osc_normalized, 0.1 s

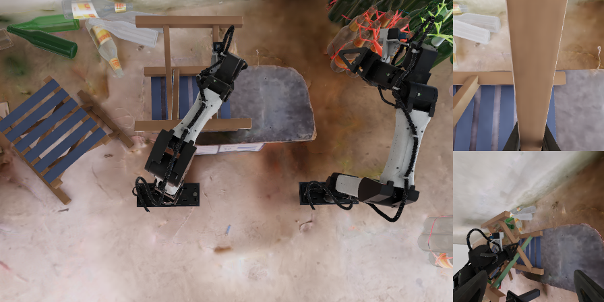R 333 -229 371, 63 57 -53, 3 -69 -72, 92. L 378 126 141, 57 3 -82, 4 -100 -1, 18. Camera -112 204 1290, 20 -9 -98, -2 -100 9

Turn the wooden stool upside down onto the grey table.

[0.000, 0.000, 0.000, 0.000, 0.000, 0.000, -0.94, -0.005, 0.000, -0.009, 0.000, 0.008, -0.002, -0.22]
